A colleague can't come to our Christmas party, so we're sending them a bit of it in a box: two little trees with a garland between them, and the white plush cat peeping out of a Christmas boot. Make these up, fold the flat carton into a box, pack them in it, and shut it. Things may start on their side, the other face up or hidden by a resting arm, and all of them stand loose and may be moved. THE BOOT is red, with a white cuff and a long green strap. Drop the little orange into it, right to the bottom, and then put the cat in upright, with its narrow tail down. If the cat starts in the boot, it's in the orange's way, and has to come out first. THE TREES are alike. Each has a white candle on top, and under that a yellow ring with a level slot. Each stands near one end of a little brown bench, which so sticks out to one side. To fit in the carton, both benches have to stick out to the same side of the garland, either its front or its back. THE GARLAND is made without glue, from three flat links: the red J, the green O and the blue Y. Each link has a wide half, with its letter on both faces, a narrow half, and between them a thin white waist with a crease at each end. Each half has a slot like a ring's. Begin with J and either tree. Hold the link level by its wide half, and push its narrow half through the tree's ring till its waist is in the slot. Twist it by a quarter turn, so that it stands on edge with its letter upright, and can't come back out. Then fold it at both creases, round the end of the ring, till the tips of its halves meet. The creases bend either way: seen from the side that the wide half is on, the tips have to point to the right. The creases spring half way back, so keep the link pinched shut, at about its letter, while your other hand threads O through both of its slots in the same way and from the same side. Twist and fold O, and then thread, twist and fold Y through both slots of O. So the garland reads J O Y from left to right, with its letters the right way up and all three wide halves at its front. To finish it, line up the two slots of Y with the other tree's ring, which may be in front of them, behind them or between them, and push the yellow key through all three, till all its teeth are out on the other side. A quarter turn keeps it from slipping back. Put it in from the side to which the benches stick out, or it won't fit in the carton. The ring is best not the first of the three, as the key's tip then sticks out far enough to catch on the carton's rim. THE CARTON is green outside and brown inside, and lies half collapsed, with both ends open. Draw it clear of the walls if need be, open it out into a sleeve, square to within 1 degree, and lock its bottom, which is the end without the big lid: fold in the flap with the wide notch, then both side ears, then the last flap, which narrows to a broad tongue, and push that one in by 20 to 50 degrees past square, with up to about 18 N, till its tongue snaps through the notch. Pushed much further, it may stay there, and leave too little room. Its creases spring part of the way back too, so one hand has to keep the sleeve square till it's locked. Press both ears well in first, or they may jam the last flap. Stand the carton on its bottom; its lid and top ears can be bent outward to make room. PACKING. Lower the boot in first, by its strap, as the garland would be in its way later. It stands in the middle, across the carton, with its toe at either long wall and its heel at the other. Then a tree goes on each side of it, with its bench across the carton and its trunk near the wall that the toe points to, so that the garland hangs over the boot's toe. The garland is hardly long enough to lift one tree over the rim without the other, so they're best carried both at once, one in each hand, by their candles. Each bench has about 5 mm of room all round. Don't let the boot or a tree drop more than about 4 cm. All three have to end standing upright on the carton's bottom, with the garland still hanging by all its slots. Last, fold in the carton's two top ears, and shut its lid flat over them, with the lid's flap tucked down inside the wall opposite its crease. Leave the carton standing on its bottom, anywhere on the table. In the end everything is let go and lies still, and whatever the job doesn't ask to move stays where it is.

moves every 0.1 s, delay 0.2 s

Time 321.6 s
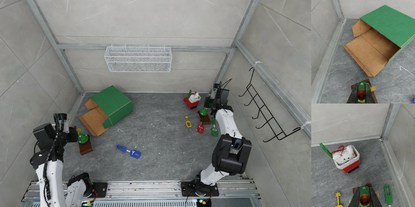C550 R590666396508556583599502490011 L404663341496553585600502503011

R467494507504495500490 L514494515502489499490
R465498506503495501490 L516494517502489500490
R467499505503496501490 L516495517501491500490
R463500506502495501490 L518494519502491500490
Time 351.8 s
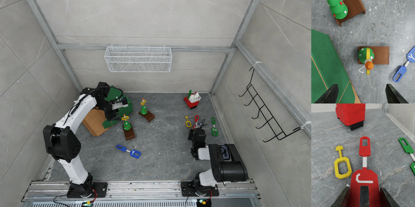C550 R575711361521548585597497478043 L450679367538591515535501406070

R477479493508499502490
R474479491508499502490
R464476489509496503490
R475477493509498503490
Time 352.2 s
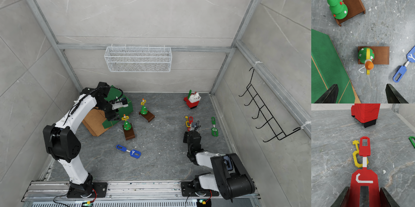C550 R565709357516548586599496484043 L450679367538591515535501406070

R478479493508500504490
R474480491507500504490
R464477489508497504490
R474475495509499505490
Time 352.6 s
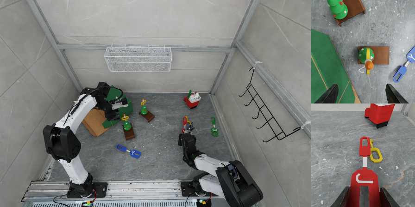C550 R554707351510548587600496492043 L450679367538591515535501406070

R475472497509501506490
R471469498510500507490
R460466495510498508490
R470469499510500508490
